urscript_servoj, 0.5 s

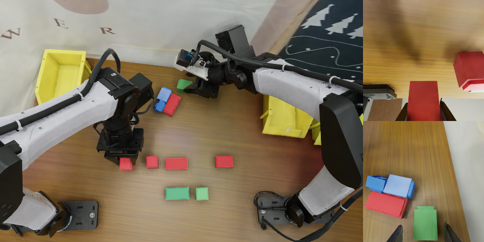R joints 26 109 64 -13 -33 -41, 353 -38 60, 16 69 -71, 97 -23 -1, 44. L joints -40 103 66 -76 19 -35, 131 129 70, -49 -1 -87, -1 -100 2, 31. Camera 49 -2 728, 27 -2 -96, -2 -100 1
servoj([0.4461, 1.9073, 1.1151, -0.2286, -0.5727, -0.7162]) # right
rq_move(132) # right
servoj([-0.7022, 1.7922, 1.1454, -1.3308, 0.3356, -0.6063]) # left
rq_move(168) # left

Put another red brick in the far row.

rq_move(131) # right
servoj([-0.6968, 1.8098, 1.1258, -1.3013, 0.3251, -0.6127]) # left
rq_move(255) # left
